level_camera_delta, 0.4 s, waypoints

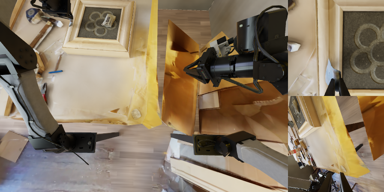R 150 384 194, -57 76 31, 65 65 -38, 15. L -342 448 499, 4 94 34, 100 -2 -9, 8. Camera 564, -1 97 26, 100 1 0

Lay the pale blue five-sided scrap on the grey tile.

R500500500500500500499 L564518497505500501492
